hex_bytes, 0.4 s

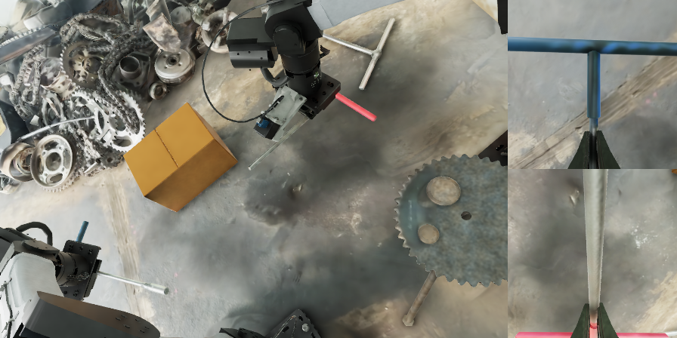R -102 570 356, -12 99 -5, -72 -6 69, 8. L -585 597 90, -37 92 9, 22 0 98, 8. Camera 703, -33 86 39, 94 35 0

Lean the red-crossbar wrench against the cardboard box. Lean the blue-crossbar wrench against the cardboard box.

8749F47D57EF9F5812FFF7B38D375B92B62F545FFF
